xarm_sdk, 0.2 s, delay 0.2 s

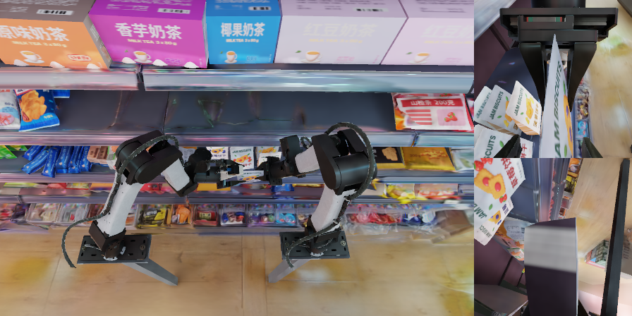R 264 -148 200, 20 66 -73, -95 -6 -31, 25. L 259 -90 217, 17 -92 -34, -94 -5 -32, 52. Camera -181 -45 1111, 49 -3 -87, -2 -100 2
right.set_servo_cartesian([264.4, -148.4, 200.2, -157.1, 37.6, -71.9])
right.set_gripper_position(228)
left.set_servo_cartesian([259.5, -90.1, 217.4, -136.6, -61.9, -126.6])
left.set_gripper_position(475)

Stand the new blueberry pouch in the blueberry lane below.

right.set_servo_cartesian([264.4, -148.4, 200.2, -157.0, 37.6, -71.8])
right.set_gripper_position(153)
left.set_servo_cartesian([261.7, -84.2, 200.3, -131.3, -64.9, -132.5])
left.set_gripper_position(481)
